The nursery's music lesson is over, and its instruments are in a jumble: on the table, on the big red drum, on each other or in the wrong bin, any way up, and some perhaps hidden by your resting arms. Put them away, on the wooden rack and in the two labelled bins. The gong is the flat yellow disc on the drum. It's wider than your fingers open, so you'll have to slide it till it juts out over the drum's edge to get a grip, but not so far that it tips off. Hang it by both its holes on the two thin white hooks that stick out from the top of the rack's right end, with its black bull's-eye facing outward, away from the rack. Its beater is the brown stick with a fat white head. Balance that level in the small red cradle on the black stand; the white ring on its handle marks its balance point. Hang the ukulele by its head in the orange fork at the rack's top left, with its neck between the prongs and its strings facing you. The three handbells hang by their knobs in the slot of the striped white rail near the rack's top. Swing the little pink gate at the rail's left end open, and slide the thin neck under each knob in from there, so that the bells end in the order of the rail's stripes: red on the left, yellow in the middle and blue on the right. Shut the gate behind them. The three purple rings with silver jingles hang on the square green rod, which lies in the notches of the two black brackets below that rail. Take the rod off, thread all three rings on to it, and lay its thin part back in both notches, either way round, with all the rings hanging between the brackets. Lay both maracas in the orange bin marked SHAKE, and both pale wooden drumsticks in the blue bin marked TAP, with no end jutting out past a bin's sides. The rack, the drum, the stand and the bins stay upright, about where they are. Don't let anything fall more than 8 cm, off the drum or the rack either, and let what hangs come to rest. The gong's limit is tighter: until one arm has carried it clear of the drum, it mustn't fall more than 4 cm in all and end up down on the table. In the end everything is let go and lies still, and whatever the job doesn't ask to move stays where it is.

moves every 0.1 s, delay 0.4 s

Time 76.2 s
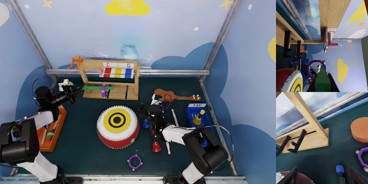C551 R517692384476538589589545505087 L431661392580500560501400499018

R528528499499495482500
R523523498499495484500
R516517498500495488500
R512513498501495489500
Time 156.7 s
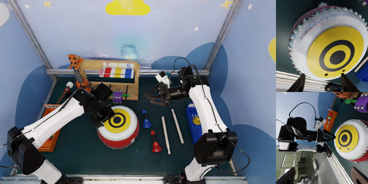C551 R515641357406534501532589533095 L466680349521597514579475556062

hold
hold
L502508503502500500500
L504517505503499499500
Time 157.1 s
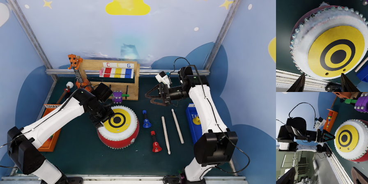C551 R515641357406534501532589533095 L465680349520597513579476556062

L503523503
L501525501501499499500
L501518501501500499500
L500514500501500499500
L500509500
L500507499
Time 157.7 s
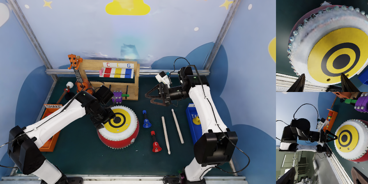C551 R515641357406534501532589533095 L465685349519597513579477557062

L505504503
L510504507
L515504511
L520504515
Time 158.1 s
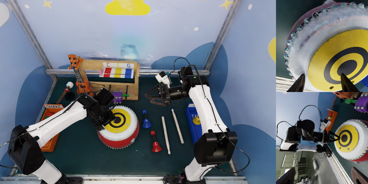C551 R515641357406534501532589533095 L465689349519597513579477557061

L520504515
L520504515
L520504515
L521504515
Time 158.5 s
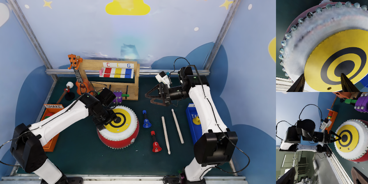C551 R515641357406534501532589533095 L467689350519597513579477557061

L521504515
L520504514
L520503514
L520502514
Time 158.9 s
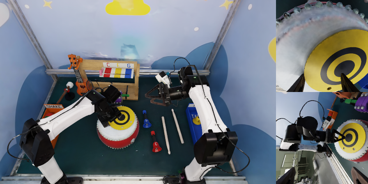C551 R515641357406534501532589533095 L473688355518597513579477556061

L514502510
L507502505
L502502501
L502502500
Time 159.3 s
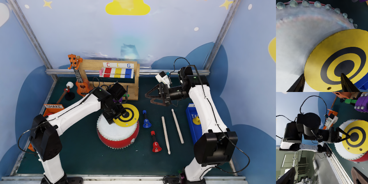C551 R515641357406534501532589533095 L479688359519597514579476556061

L499502499
L496501498
L494500496
L491500494499499500500
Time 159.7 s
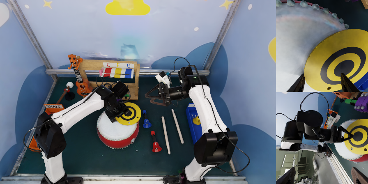C551 R515641357406534501532589533095 L481688361519597514579476556061

L489494492498499501500
L487488489497500501500
L488478489
L489468489
L493462495501500498500
L495463498503500497500
L494474497
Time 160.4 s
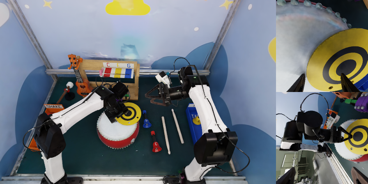C551 R515641357406534501532589533095 L480688359518598513579478557061

L494483496
L493489496
L494490497
L496489499
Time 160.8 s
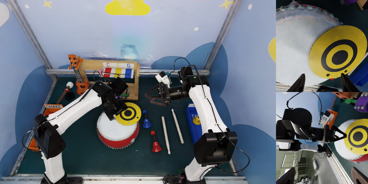C551 R515641357406534501532589533095 L480680359519597514579477557061

L496489499
L496490499
L497493500
L499497500
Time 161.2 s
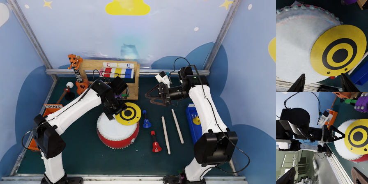C551 R515641357406534501532589533095 L479679359518597513579478557061

hold
L501502500
L501502500
L501502500
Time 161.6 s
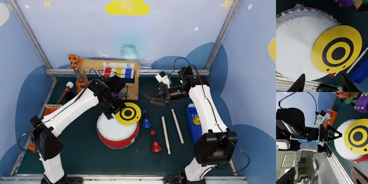C551 R515641357406534501532589533095 L478676358520597515579475557061

hold
L501502500
L500502500
L500502500
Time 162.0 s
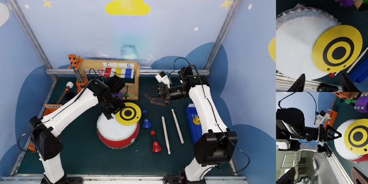C551 R515641357406534501532589533095 L478676358520597515579476556061

hold
L500502500
R499502504508499501500 L498497506505503501500
R499505508516497503500 L495491512511507502500
R499510511523496504500 L490484517518510503500
R500511512528495506500 L485478520524512504500
R500511512531494507500 L482472521527512505460
R500510512533494507500 L482469523529512506460
R500508512534494507500 L482470525529512507460
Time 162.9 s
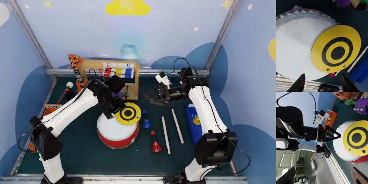C551 R515642357406534501532587536095 L478676359520597516580475554061

R500508511534494507500 L482471526529511508478
R500508510535494506460 L481470526529509510491
R501508510535494506460 L481468526530508510500
R501508509535494505461 L481466525530507511500
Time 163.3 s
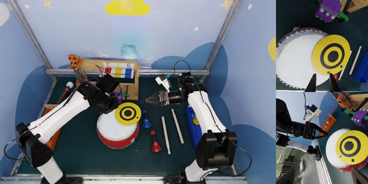C551 R516650360405529505527576559095 L473669363521591535587466535016

R501507509535495505483 L479464525530506512500
R501507508534495504491 L479462524530504512500
R502508507534495504500 L478462524530503513500
R502507507535495503500 L477461522530501514500
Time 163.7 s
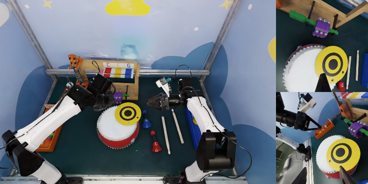C551 R516656362403524508521557579052 L467662368519582554593467517000

R502509506534496503500 L477459522530500514500
R502510506534496502500 L475458521529498514500
R503509506534496502500 L474458519528496515500
R503508506534497501500 L474462516526495514500
